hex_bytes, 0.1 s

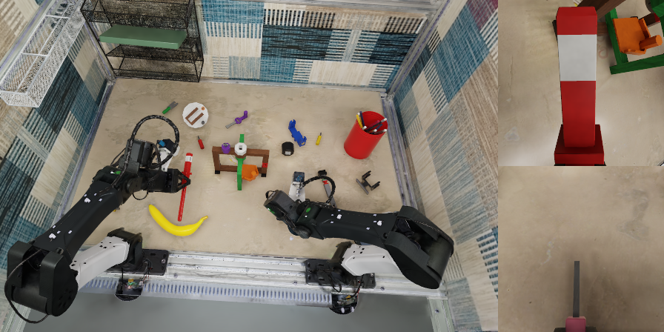R 157 900 381, 7 75 66, 99 0 -11, 11. L -176 819 409, 61 73 32, 80 -53 -29, 14. Camera 946, 2 87 49, 100 -2 0

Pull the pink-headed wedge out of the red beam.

7E97FB81F800800800FFF800800800800800800FFF
